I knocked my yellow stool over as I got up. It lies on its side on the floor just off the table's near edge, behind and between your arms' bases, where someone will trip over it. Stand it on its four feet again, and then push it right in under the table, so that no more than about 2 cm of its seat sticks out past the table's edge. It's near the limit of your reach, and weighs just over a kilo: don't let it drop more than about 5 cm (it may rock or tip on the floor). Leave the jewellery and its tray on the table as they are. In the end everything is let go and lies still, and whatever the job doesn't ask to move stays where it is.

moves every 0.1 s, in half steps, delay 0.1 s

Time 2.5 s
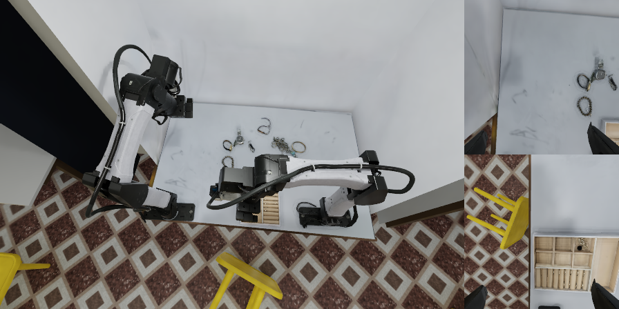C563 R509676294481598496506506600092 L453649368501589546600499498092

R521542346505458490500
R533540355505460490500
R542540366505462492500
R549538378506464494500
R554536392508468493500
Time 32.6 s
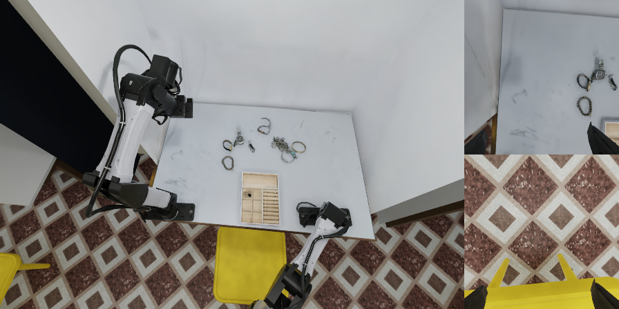C563 R516806194490596473401493511092 L453649368501589546600499498092

R545526535507494481500
R545526535507494481500
R539526533507496483500
R530520528505496488500
R522514522503498492500
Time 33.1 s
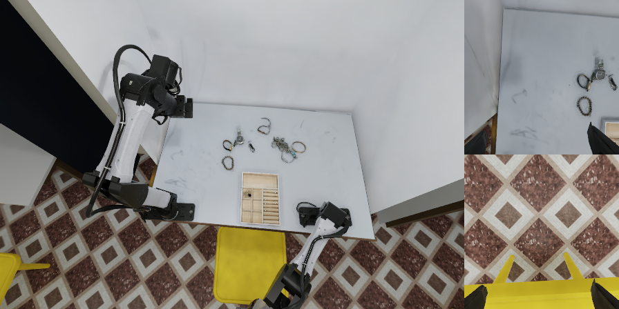C563 R520808196496597474400498509092 L453649368501589546600499498092

R513506513
R504502506
R500498500
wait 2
R500520496500498502500
R502540494500496502500
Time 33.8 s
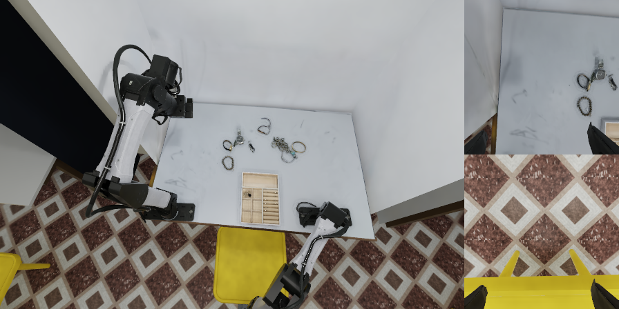C563 R522810199499597475400502508092 L453649368501589546600499498092

R501568492
R501578490500494502500
R497554484
R491546483496496504500
R484546477494498506500
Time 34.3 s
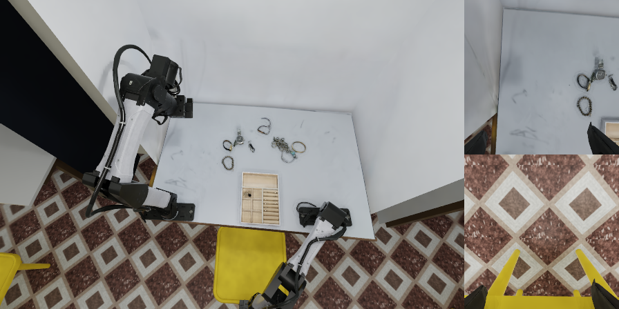C563 R525824202502598478400503507092 L453649368501589546600499498092

R483538491494498506500
R493528513
R494512523
R495510538
R504510556508500499500
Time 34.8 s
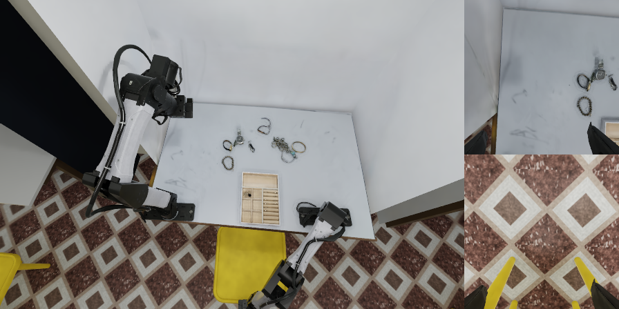C563 R524830201500596473400502505092 L453649368501589546600499498092

R503508570516500501500
R502508578522502502500
R500508584526504502500
R501508590528504504500
R499506596530506504500
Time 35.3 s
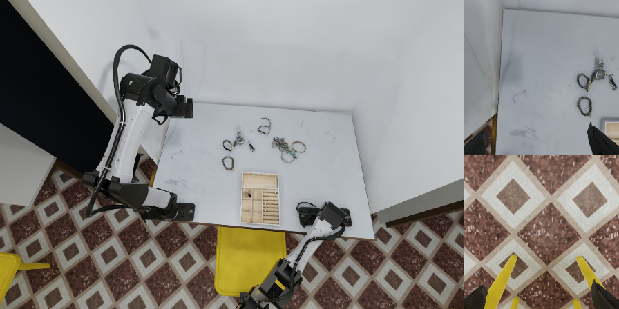C563 R526831210503597477400503504092 L453649368501589546600499498092

R497504598530506504500
R495502599530506504500
R493500597529506506500
R493498593529504506500
R493498591529504506500
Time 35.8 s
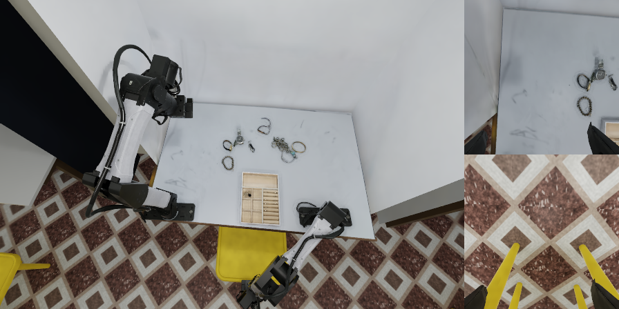C563 R529833226504600491400505505092 L453649368501589546600499498092

R488494587527504506500
R486492585527504506500
R486490583527502508500
R484488581527502508500
R484486581527502508500
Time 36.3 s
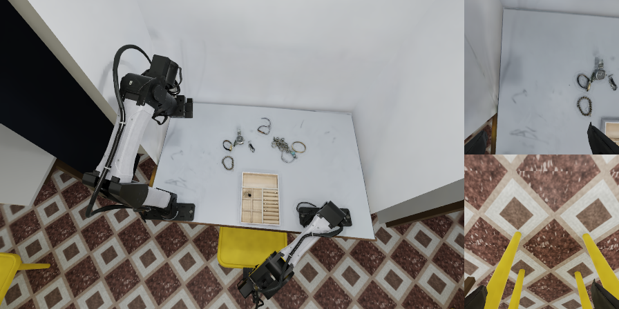C563 R531834240505600503400505507092 L453649368501589546600499498092

R480486580525502508500
R478486580527500508500
R480486582527500508500
R484486581527498508500
R488486585529498508500
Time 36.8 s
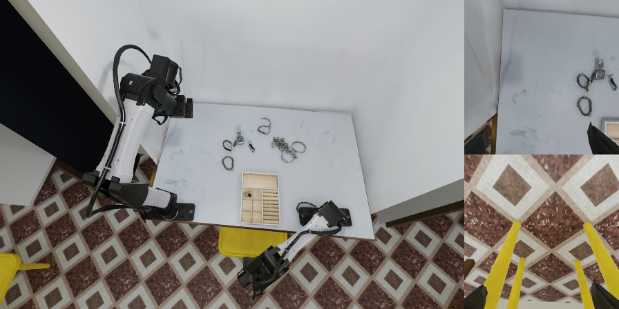C563 R532834256506598516401505509092 L453649368501589546600499498092

R488486587529498508500
R486486587529498508500
R488488587529498508500
R491488589531496506500
R495490591531496506500
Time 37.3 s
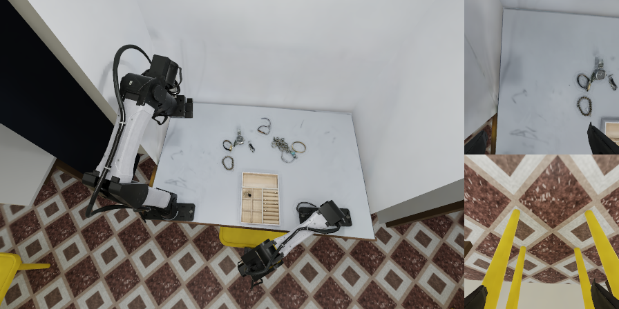C563 R533833270507596527401504510092 L453649368501589546600499498092

R499492592531496506500
R505494592532496504500
R509494590532494502500
R510494583530494502500
R507492564524494502500
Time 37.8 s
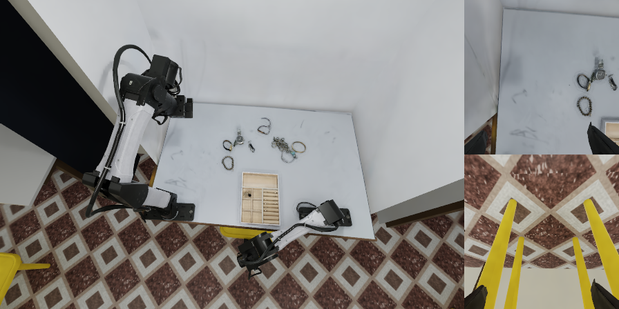C563 R533833281506593537401502511092 L453649368501589546600499498092

R505492546520496502500
R501490516516496503500
R497490492514498503500
R495482464514498503500
R489476439511498507500
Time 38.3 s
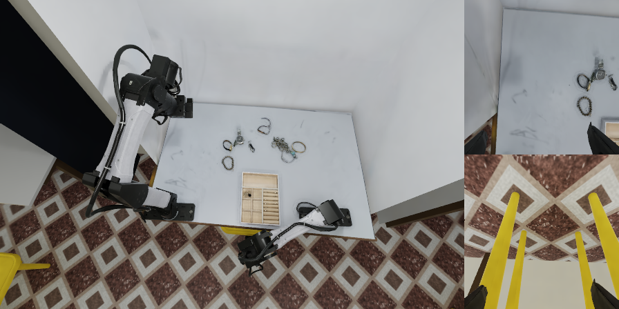C563 R536832286509590543401506510092 L453649368501589546600499498092

R473482438505500514500
R462466427501504516500
R458448415499506516500
R451426401497504516500
R442410394493504519500
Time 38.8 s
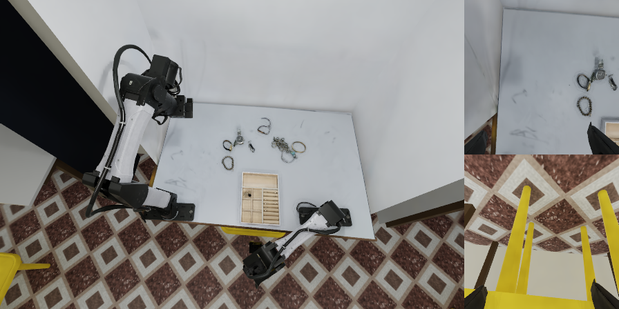C563 R540827278511586550401509508092 L453649368501589546600499498092

R450430422493506519500
R462460449495504514500
R478480474497504510500
R487486483499502508500
R483486481499500508500
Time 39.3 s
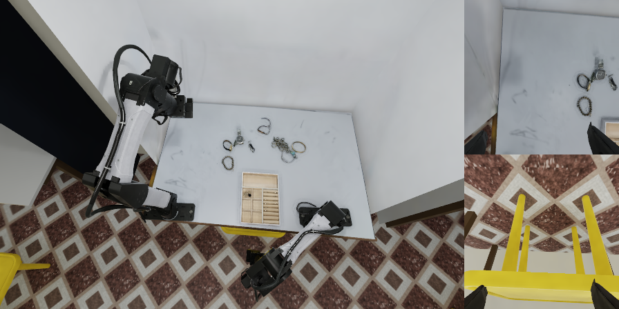C563 R536819269508587548401504509092 L453649368501589546600499498092

R476488478499500508500
R476488478497500508500
R476488480497500508500
R479490484498500506500
R489496491
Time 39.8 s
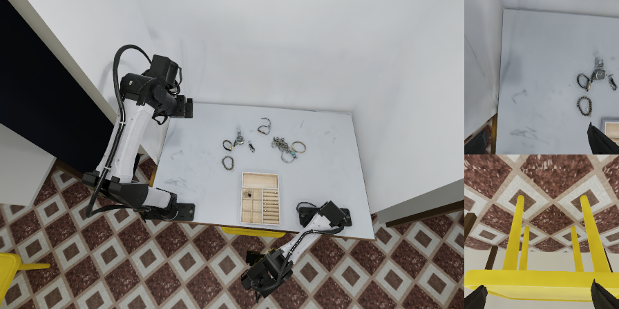C563 R535818268507588547401503510092 L453649368501589546600499498092

R496500498
hold
hold
hold
R500502504
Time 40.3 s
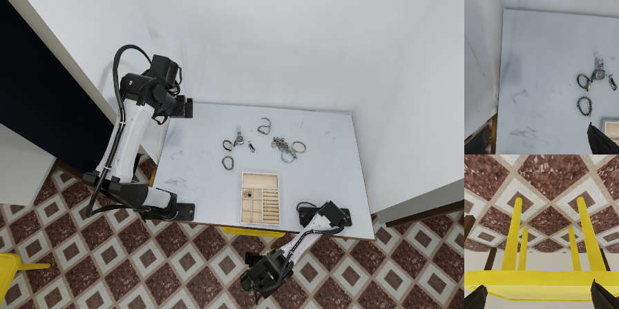C563 R534817266506588547400501510092 L453649368501589546600499498092

R502502504
R502502504
R502502504
R502502504
R504502504
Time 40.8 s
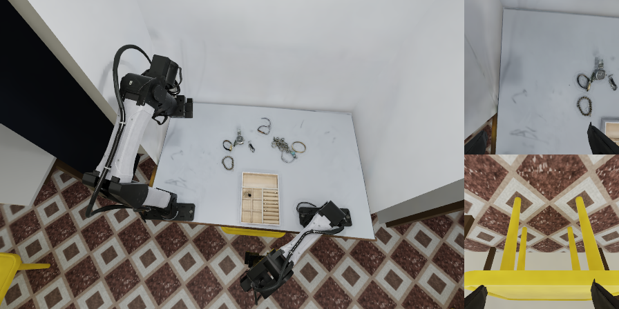C563 R533817266505588547400501510092 L453649368501589546600499498092

R504502504
R504502504
R504502504
R504502504
R504502504
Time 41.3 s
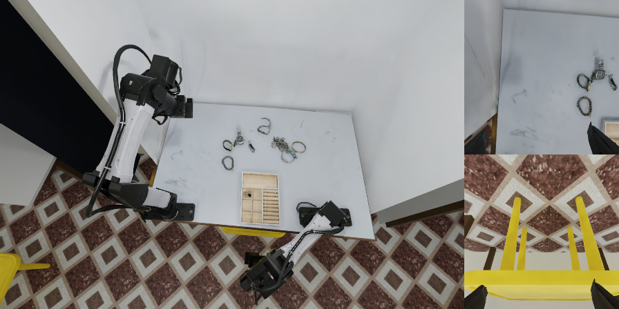C563 R533817266505588547400500510092 L453649368501589546600499498092

R504502504
R504502504
R504502504
R504502504
R504502504
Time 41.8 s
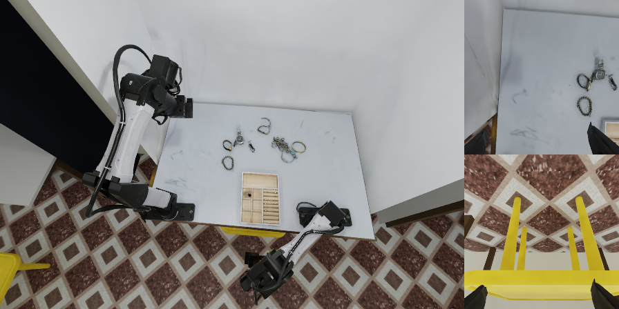C563 R533817266505588547400500510092 L453649368501589546600499498092

R504502504
done
